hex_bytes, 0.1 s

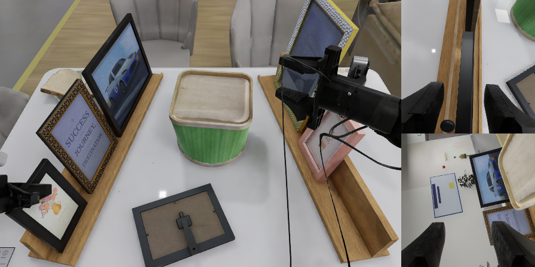R 155 352 453, -72 13 68, -1 98 -20, 48. L -351 537 326, 28 71 65, 96 -20 -20, 40. Camera 706, -1 75 67, 100 1 0

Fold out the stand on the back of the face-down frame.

8008008008008008006C28057FD7EF8008008006AA
